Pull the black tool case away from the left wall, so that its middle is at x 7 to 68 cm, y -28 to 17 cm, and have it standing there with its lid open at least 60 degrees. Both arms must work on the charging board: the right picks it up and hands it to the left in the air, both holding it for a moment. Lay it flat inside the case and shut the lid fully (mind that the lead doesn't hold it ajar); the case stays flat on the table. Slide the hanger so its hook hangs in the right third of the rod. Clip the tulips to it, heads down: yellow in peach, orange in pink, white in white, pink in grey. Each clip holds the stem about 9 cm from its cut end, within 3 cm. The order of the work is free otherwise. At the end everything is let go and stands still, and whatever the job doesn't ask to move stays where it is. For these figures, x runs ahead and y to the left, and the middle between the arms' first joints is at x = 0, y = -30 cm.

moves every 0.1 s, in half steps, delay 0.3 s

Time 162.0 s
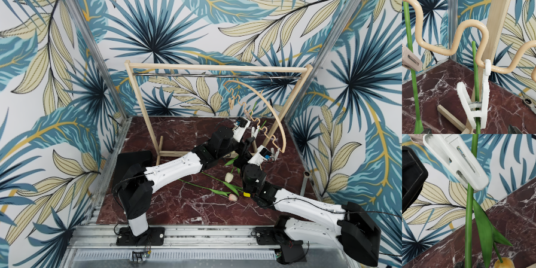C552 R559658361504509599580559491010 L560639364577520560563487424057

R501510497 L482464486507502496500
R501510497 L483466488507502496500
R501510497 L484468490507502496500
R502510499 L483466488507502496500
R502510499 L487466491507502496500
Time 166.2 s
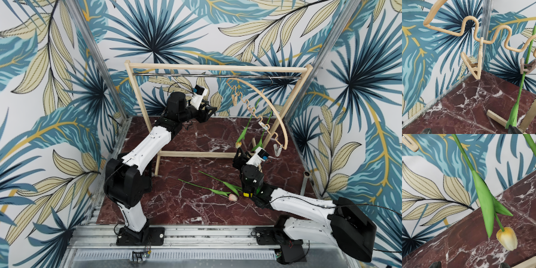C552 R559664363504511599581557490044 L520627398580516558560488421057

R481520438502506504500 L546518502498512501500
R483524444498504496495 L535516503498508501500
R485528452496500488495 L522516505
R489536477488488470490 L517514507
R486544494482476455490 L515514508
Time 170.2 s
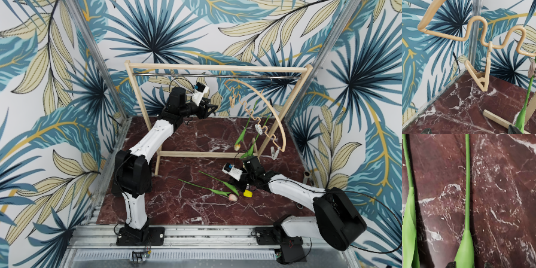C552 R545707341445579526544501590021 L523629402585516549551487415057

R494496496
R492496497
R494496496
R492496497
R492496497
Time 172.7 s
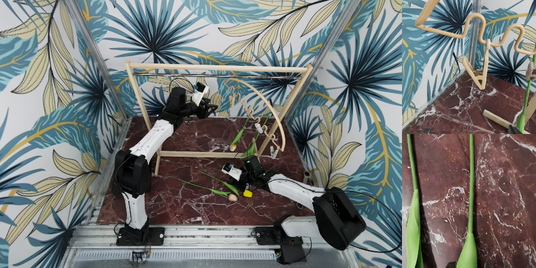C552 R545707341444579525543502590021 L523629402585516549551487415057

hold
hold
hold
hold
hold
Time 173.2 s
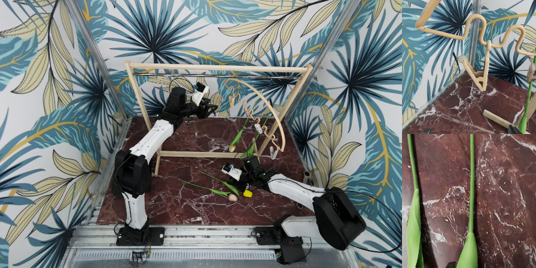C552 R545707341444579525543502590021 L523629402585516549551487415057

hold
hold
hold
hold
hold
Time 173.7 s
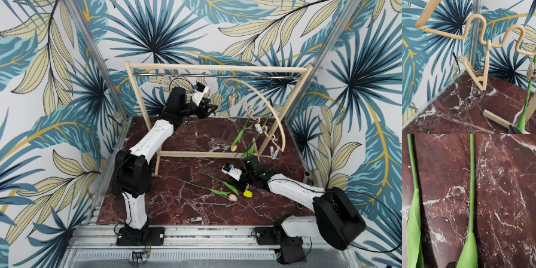C552 R545707341444579525543502590021 L523629402585516549551487415057

hold
hold
hold
hold
hold
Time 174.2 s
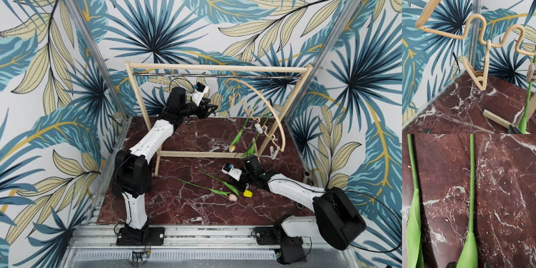C552 R545707341444579525543502590021 L523629402585516549551487415057

hold
hold
hold
hold
hold
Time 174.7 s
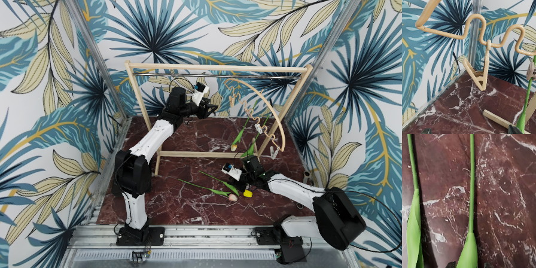C552 R545707341444579525543502590021 L523629402585516549551487415057

hold
hold
hold
R491500513506504504500
R482500527510510506500
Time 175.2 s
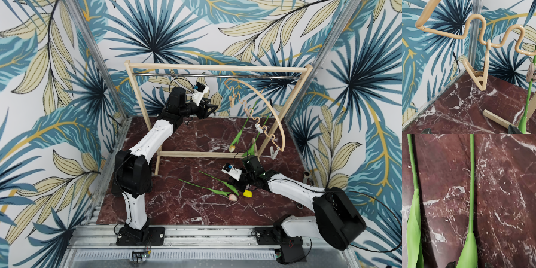C552 R545707341444579525543502590021 L523629402585516549551487415057

R472520529509510505500
R469544527504512503500
R472558520499510498500
R479554517499510498500
R489538514502510499500
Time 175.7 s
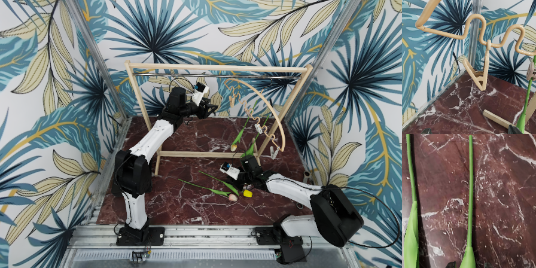C552 R541707343442577527543500590021 L523629402585516549551487415057

R493528512502510499500
R495528509501508497500
R500528504498508496500
R504524505498508496500
R505514506499508498500
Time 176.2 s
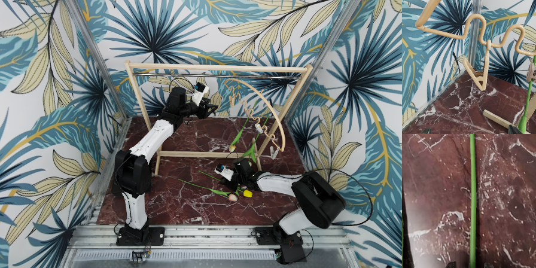C552 R536715345443578526543501590021 L523629402585516549551487415057

R505512506500508500500
R506512504499508498495
R506510504499506498495
R508512503499506498490
R508512503499506498492
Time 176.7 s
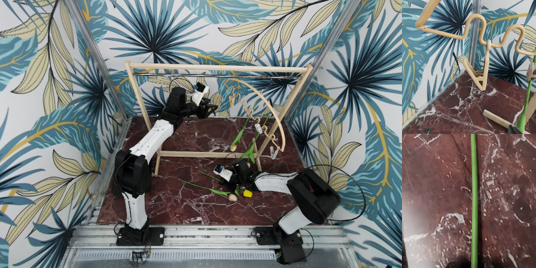C552 R535717345444578526544502590020 L523629402585516549551487415057

R508512503499506498493
R508512503499506498495
R510512502499506498495
R509512500498506496495
R509512500498506496495
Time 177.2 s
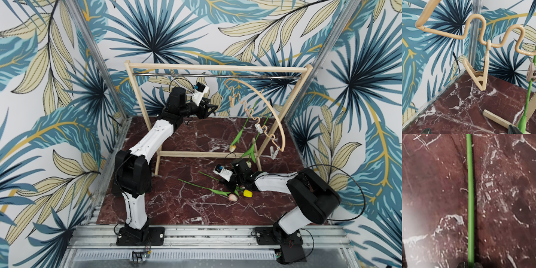C552 R535717345444578526544501590006 L523629402585516549551487415057

R509512500498506496505
R512512496497506495500
R513514494496504495500
R513506494496504495500
R511498495496504495500
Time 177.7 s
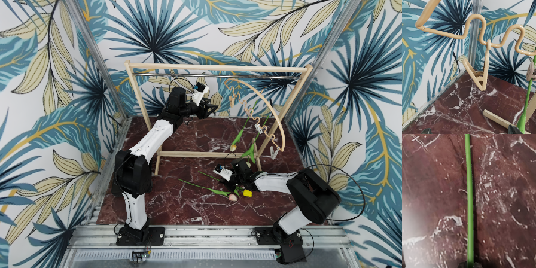C552 R535717345444578527545501590005 L523629402585516549551487415057

R510492497498504496500
R509486500
R509488500
R506490504
R506492504
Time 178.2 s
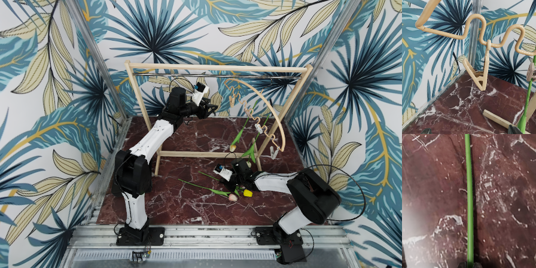C552 R535717345444579526545502589006 L523629402585516549551487415057

R506492504
R504492505
R504492505
R504492505
R504490505
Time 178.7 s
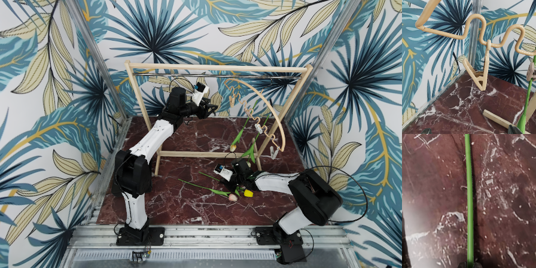C552 R536716344445579526545502589006 L523629402585516549551487415057

R504492505
R504492505
R504494505
R503494505
R503494505
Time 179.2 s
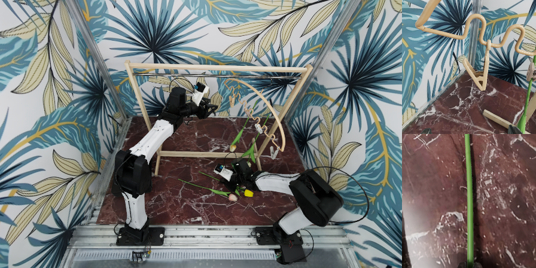C552 R536716344445579526545502589006 L523629402585516549551487415057

R503494505
R503494505
R502494504
R502494504
R503494505
R502494504
R502494504
R502486504
R502478504
R502458504
R502444504
R504430503
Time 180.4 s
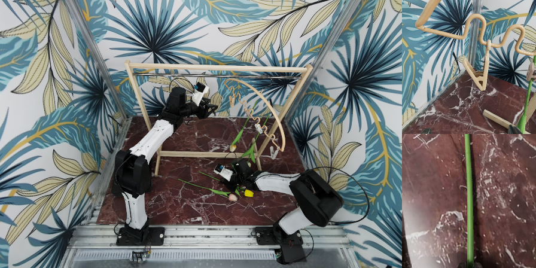C552 R536716344445579526545502589005 L523629402585516549551487415057

R505424497
R506424504499508498500
R505428511500514500500
R499442543506528508500
R492452571510542515500
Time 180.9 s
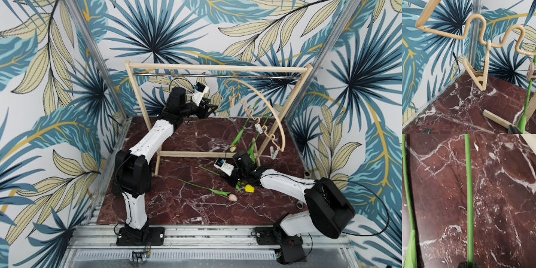C552 R535702347443577529545500589005 L523629402585516549551487415057

R486456598517554525500
R479452620526562534500
R478446631530566543500
R479434633535568549500
R482424631538568555500
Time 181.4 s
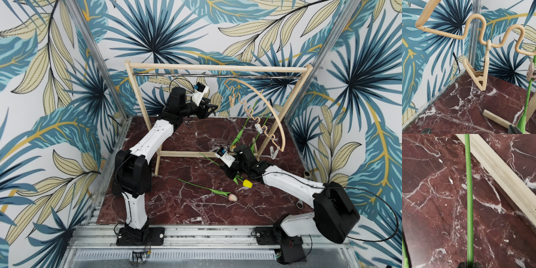C552 R533691356445571544561499579005 L523629402585516549551487415057

R487418627540568558500
R495414621540566563500
R501412615541564565500
R509410605541562569500 L502500504
R514410596542560571500 L503498505503502501500
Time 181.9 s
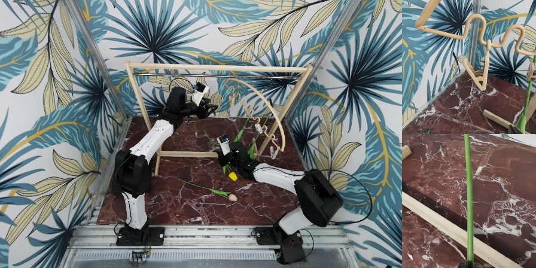C552 R530686377452550572585506552005 L523629402585516549551487415057

R521410583542556573500 L512494516506506499500
R525412574543554575500 L520490526510510497500
R532416565544552576500 L522490527512512496500
R536420556544550576500 L520492523513512498500
R543426546542546577500 L512490512511508499500
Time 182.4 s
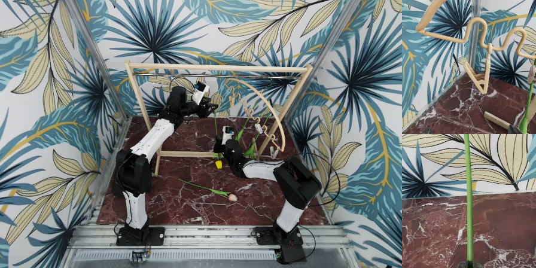C552 R531676395469520593592530525005 L524628404586515549550488414057

R547430537542544577500 L504486505509506500500
R546434526539536570500 L499488498506504499500
R544438516534530559500 L499490498506502499500
R534438506523522542500
R526438503516516528500
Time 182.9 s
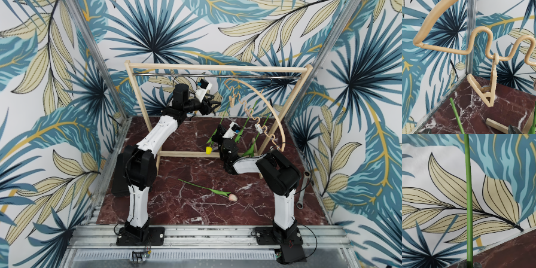C552 R535666406493490599579561511005 L528628408588512545546491412057

R518454500509510518500
R512462496505506511500
R509470496504504507500
R509472496505504506500
R507474496505502506500
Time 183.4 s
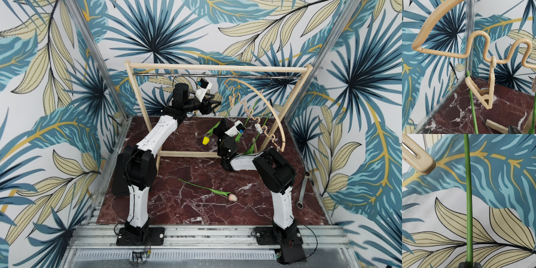C552 R540658408507479598566574511005 L528627408589512545546492411057

R507478496503502505500
R507478496504502505500
R507478496504502505500 L500504500
R507478496504502505500 L500504500
R507478496504502505500 L500504500
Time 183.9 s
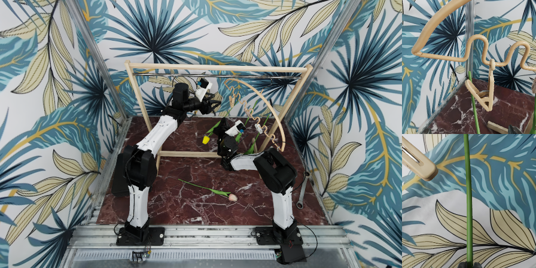C552 R540657408508479598566574511005 L528627408589511544545494411057

R507478496504502505500 L500504500
R507478496504502505500 L500506500
R507478496504502505500 L500504500
R507478496504502505500 L500504500
R505484497 L500506500
R504490498 L500504500
L500504500
L500504500
L500504500
L511506504
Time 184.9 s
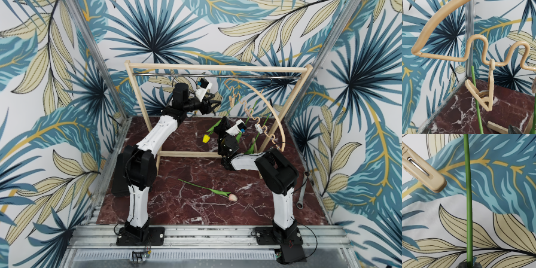C552 R541654408508478597565575511005 L528627408589511544545494411057

R501498497 L521510506496500502500
R500496496 L543516515495500504500
R501496493 L562518521494500505500
R501496493 L555514517495498507500
R498496492 L547514515494494505500
R498500492 L535512516494492505500
R498504492497498499500 L531506518495492504500
R499506494 L529508517495494504500
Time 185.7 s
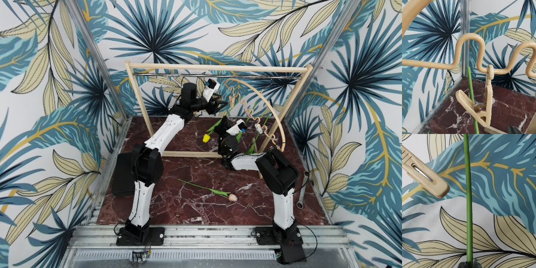C552 R541653407509477597564576512005 L537630409590513542543493410057

R499510494 L522510514495494504500
R499516494494500496500 L517510512495494504500
R497520495493500495500 L516508510497494504500
R497522495493498495500 L517506512499494503500
R498522496493498495500 L519504511499494503500
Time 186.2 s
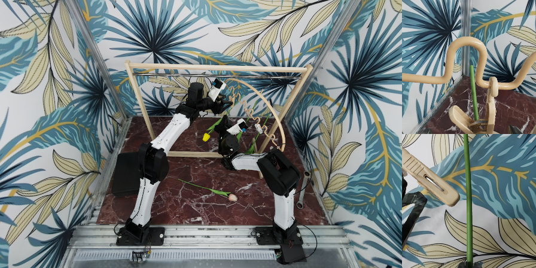C552 R541650407509476597563577513005 L543631412589515543544492411057

R498524496493498495500 L515504508499494503500
R497524499493498495500 L511504508496494502500
R496526497493498495500 L507502505
R497526499492498493500 L505500506
R496526497492498493500 L504500505
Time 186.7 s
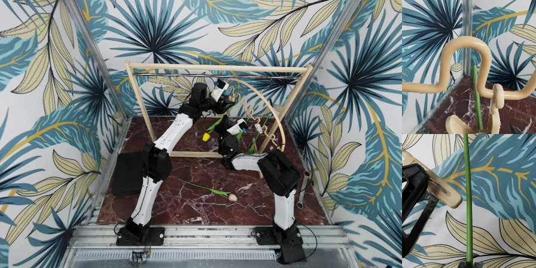C552 R541650406510476596563577513005 L545632413588516544546492411057

R497526499492498493500 L504500505
R496524497493498495500 L504500505
R496524497493498495500 L504500505
R496524497493498495500 L504500505
R496524497493498495500 L504500503
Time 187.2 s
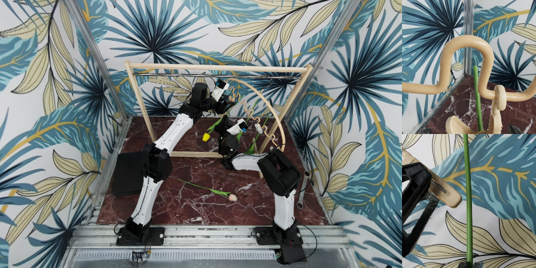C552 R541650406510476597563577513005 L546632413588517545546492412057

R496524497495498494500
R497520499495498494500
R497514499496500495500
R496512500
R497510499
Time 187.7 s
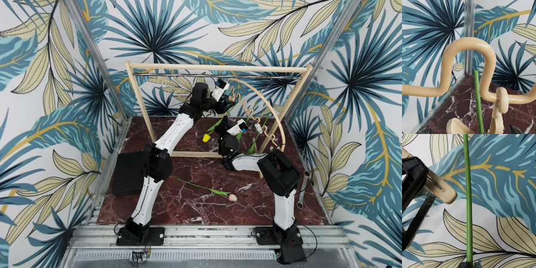C552 R541651406509477597563577512005 L546632413588517545547492412057

R498510501
R498508501
R500508500
R500508500
R500508500
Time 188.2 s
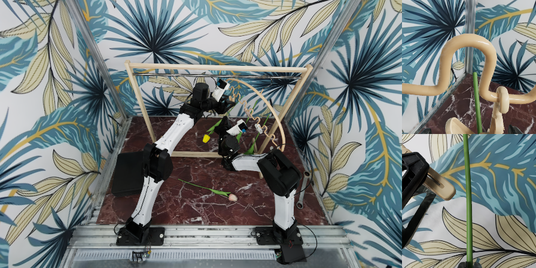C552 R541652406509478597564576512005 L546633413587517546548492412057

R500508500
R500508500
R500508500
R500506500
R500506500
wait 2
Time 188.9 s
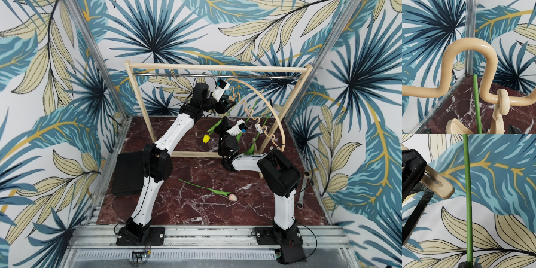C552 R541652406509478597564576511005 L546633413587517546548492413057

hold
L500500500502500499483
L502500499502500499483
L504498498502502499476
L505496496502502499485
L509494491502502499466
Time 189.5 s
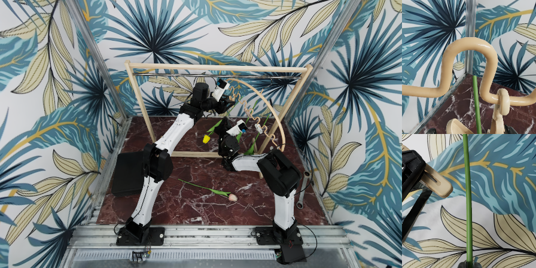C552 R541653406509478597564576511005 L546633413587517546548492413046

L511496490502502499472
L509498491500502500482
L507494492500502500482
L505494493502502499482
L505492493
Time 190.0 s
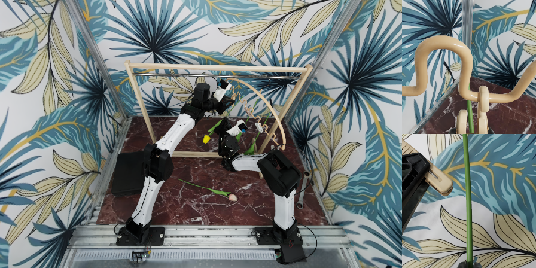C552 R541653406509478597564576511005 L548632412588517545546492412019

L505492493
L505492493
L505492493
L505492493
L505492493
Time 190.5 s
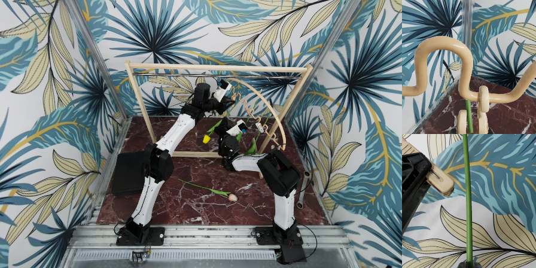C552 R541653406509478597565576511005 L548633412588518545546492412019

L505492496
L503492496
L501492497
L499492498
L499494498
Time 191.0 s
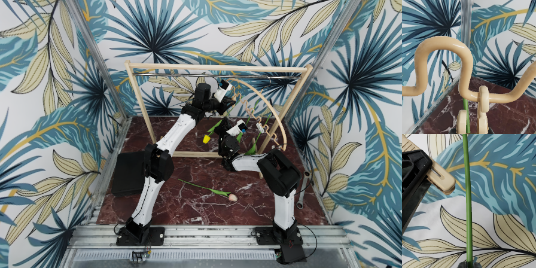C552 R541653406509478597565576511005 L549633412588518544546492412019

L499494498
L499494498
L499494498
L499492498
L499494498
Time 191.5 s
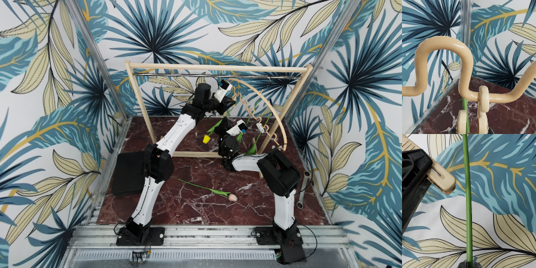C552 R541653406509478597565576511005 L549633412588518544546492412019

L499494498
L499494498
L499494498
L499496498
L499494498
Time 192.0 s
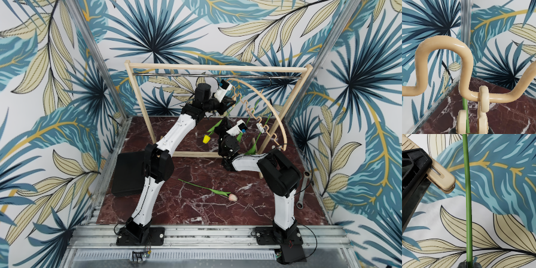C552 R541653406509478597565576511005 L549632412588517544546492412019

L499494498
L499496498
L499496498
L499496498
L499496498
L499496498
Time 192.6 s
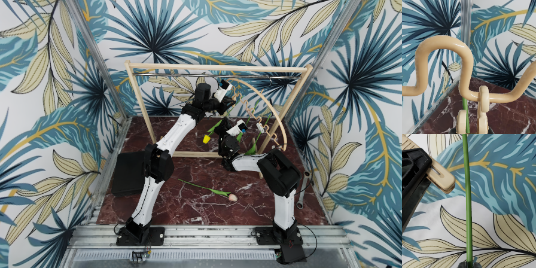C552 R541653406509478597565576511005 L549632412588517544546492412019

L499496498
L499496498
L499496498
L499496498
R498496501 L499498498
R498494501
R499486503 L497500499
R499478503 L497502499498500501490
R499478503
R499468503 L497502499
R499460503 L497502499
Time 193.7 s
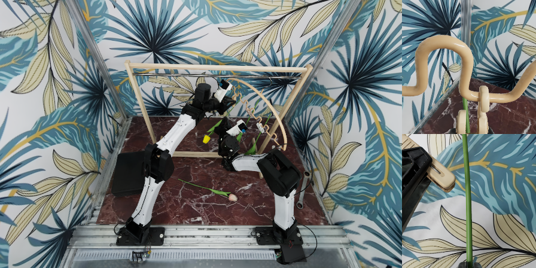C552 R541653406509479597565575511005 L549632412588516544546492412019

R499452503 L497504499
R500444500506500504500 L497502499
R502440499506500504500 L497504499
R504444498506500504500 L497502499
R502450499506500504500 L497502499
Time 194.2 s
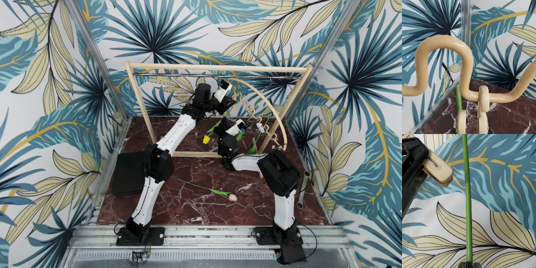C552 R540653406508481598566574509005 L549632412588516544546492412019

R502458499506498504500 L497502499
R502462499506500504500 L497502499
R502462499506500504500 L497504499
R502462499506498504500 L497504499
R502462499506498504500
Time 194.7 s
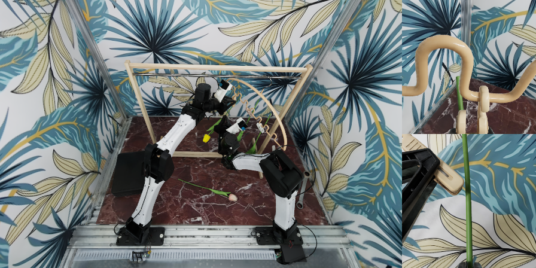C552 R540651406509481598566575509005 L549632412588516544546492412019

R502462499506500504500 L497502499
R502462499506500504500
R502462499506500504500
R502462499506498504500 L497502499
R502462499506498504500 L497504499
R502464499506498504500
R502466499506498504500
R502468499
R502470499
R502470499
R500470500
R502470499
R502470499
R502470499
R502470499
R502470499
R500474500
R501482502
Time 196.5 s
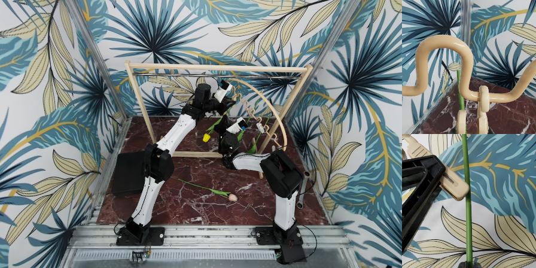C552 R541650406509480598566575509005 L549633412588517544546492412019

R501496502
hold
R501504502
R501504502
R501504502
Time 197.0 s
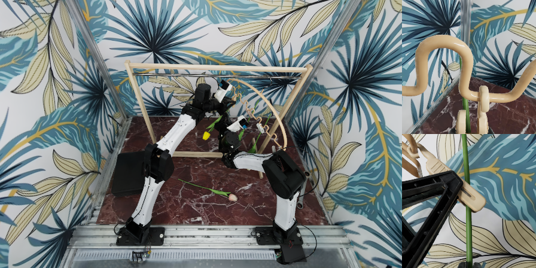C552 R540646406508478597564576512005 L549633412588517544546491412019

R501504502
R501504502
R501504502
R501504502
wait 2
R500504500
R500506500
R500510500
R500514500
R500516500
R500516500
R500516500
R500516500
R500516500
R500518500
R500520500
R499520503
R499520503
R497518504
R496520502
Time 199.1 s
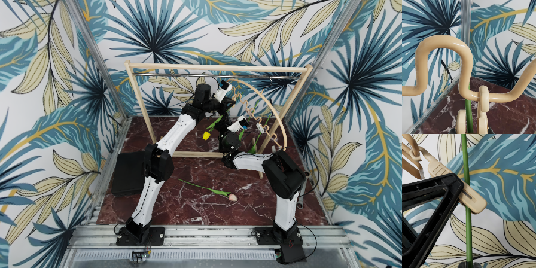C552 R541645406508477597564576513005 L549633412588517544546491412019

R496520502
R497520504
R499520503
R499520503
R496520502
R496520502
R497518504
R499518503
R499518503
R497520504
R497520504
R497520504
R497518504
R499518503
R499516503
R498512501
R498512501
R498512501
R501512502
